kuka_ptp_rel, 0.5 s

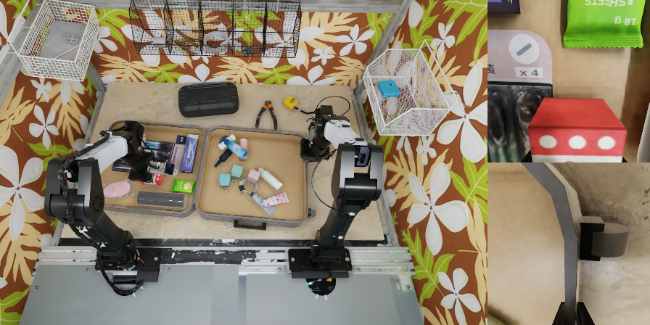R joints -3 107 73 -52 -9 3, 354 -294 52, 7 15 -99, -8 -98 -15, 9. L joints -1 97 57 -49 8 93, 284 274 40, 2 -14 -99, -100 8 -3, 41. Camera -150 -43 958, 47 -2 -88, 0 -100 2

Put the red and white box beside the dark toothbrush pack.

R: GRIP(4.6)
L: PTP_REL {A1 0.41, A2 -0.17, A3 -0.15, A4 0.10, A5 0.33, A6 0.01}
L: GRIP(0.0)
